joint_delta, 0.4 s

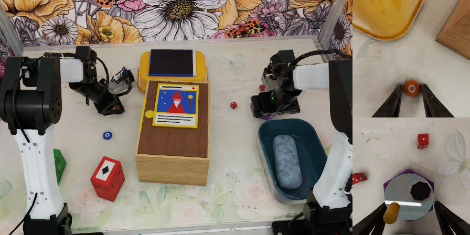R joints 3 104 59 -26 -1 -2, 380 -283 22, 32 2 -95, 8 -100 1, 87. L joints -5 123 81 -32 26 57, 439 189 14, 21 -46 -86, -92 -40 0, 38. Camera -240 47 813, 61 -4 -79, -6 -100 0

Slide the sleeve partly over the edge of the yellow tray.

R498497505498492494501 L499495499490493500501
